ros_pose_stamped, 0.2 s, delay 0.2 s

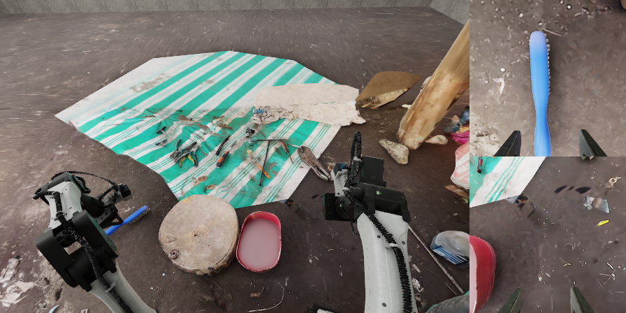R 264 -282 234, 45 -6 -89, -14 -99 -1, 40. L 375 421 94, 20 -26 -95, -83 -56 -2, 50. Camera -41 4 813, 68 -3 -73, -7 -100 -3
right_pose: {position: {x: 0.2637, y: -0.2819, z: 0.2342}, orientation: {x: 0.969, y: -0.067, z: 0.235, w: 0.013}}
right_gripper: {position: 0.0404}
left_pose: {position: {x: 0.3750, y: 0.4206, z: 0.0942}, orientation: {x: 0.871, y: -0.463, z: 0.150, w: 0.068}}
left_gripper: {position: 0.0498}

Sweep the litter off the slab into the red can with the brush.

right_pose: {position: {x: 0.2640, y: -0.2819, z: 0.2345}, orientation: {x: 0.969, y: -0.067, z: 0.236, w: 0.013}}
right_gripper: {position: 0.0399}
left_pose: {position: {x: 0.3541, y: 0.4220, z: 0.1372}, orientation: {x: 0.864, y: -0.470, z: 0.179, w: 0.025}}
